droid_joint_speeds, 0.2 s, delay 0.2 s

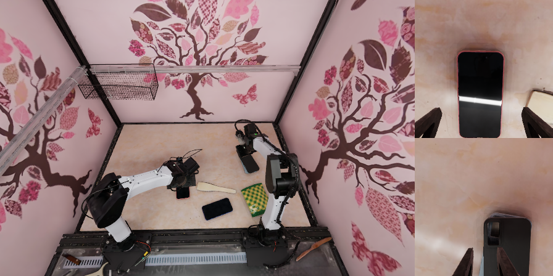R joints 4 110 79 -39 -6 -15, 432 -262 71, 34 12 -93, 33 -94 0, 25. L joints -48 99 65 -44 -16 -53, 262 78 61, 33 5 -94, 11 -99 -1, 92. Camera -127 -41 893, 64 -2 -77, -3 -100 0

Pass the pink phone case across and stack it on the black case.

[0.00, 0.00, 0.00, 0.00, 0.00, 0.00, 0.73, 0.01, 0.01, -0.02, 0.03, 0.00, 0.01, 0.00]
